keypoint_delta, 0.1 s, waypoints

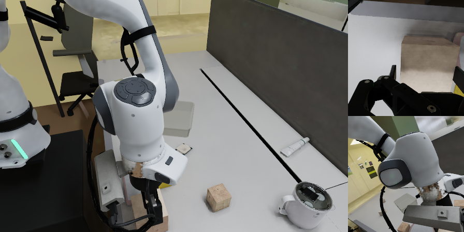R -57 530 320, -1 100 -2, -33 1 94, 88. Camera 607, 1 60 80, 100 -1 0

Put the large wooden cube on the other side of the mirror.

R524449514499501499499497508
